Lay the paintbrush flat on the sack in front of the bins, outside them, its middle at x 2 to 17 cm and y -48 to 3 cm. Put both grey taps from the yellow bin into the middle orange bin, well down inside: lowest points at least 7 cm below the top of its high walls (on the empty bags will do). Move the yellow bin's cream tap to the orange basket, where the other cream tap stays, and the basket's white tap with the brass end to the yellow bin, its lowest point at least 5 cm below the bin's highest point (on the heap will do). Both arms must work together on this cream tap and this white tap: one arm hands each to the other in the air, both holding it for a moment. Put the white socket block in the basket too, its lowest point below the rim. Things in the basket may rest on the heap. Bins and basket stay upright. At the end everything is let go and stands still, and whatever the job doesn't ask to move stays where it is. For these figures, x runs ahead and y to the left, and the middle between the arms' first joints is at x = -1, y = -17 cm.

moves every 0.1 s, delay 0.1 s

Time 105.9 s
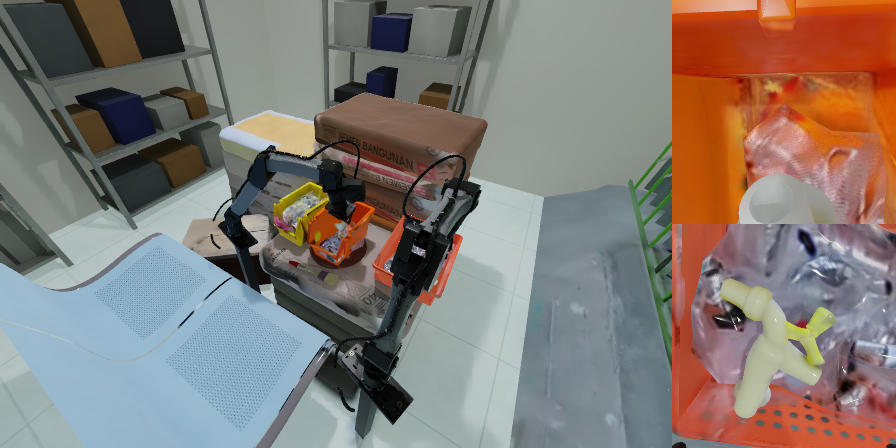C541 R574665408487598512536494593081 L509680466520594527578502437040

L502513506505500500490
L503510506505500499490
L502507507505500499490
L501506507505500499490
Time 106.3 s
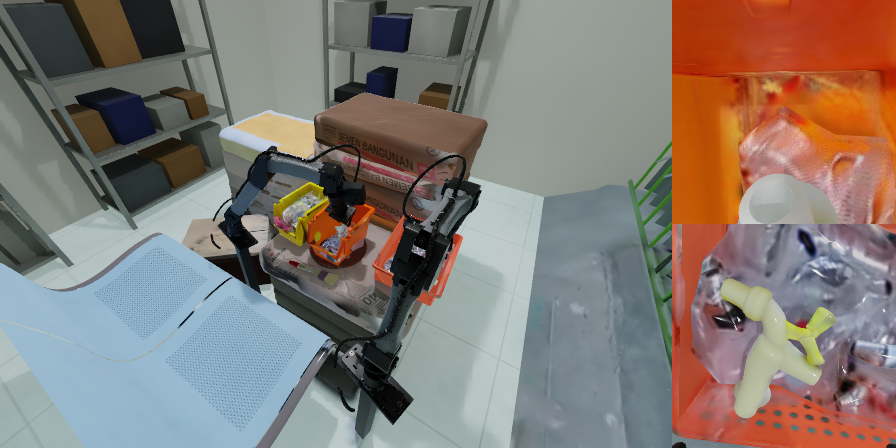C541 R574665408487598512536494593081 L509683466520594527578502437040

L501504507505500500490
L501502507505500499490
L501501507505500499490
L501501507505500499490
L501501507505500500490
L500501507505500500490
L500501507505500500490
L500501507505500500490
L500501507505500500490
L500501507505500500490
L500501507505500500490
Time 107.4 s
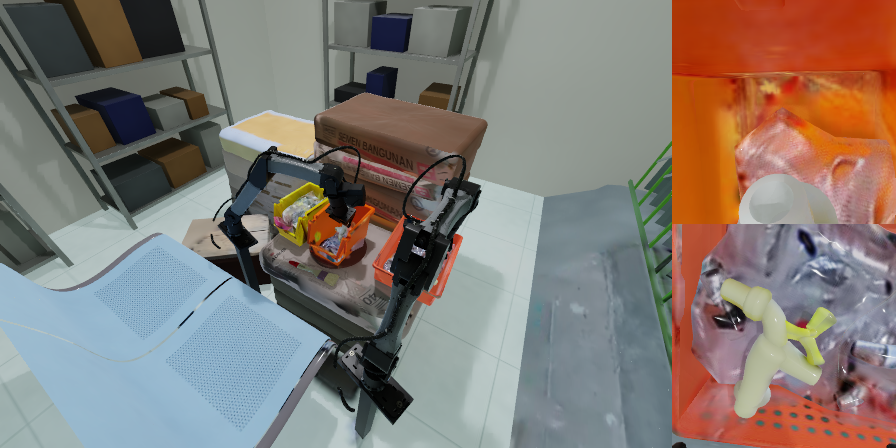C541 R574665408487598512536494593081 L509684466520594528578502438040

L500501506504500500490
L500502504
L500502503
L500502503
